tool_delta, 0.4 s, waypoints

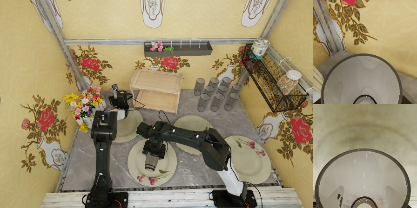R -28 835 324, -14 98 -13, 97 11 -23, 66. L -300 796 750, -51 24 83, 85 4 52, 66. Camera 887, -1 77 64, 100 1 0

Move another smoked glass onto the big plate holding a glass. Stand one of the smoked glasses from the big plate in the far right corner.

R500493474506501499459 L526499493500504497459
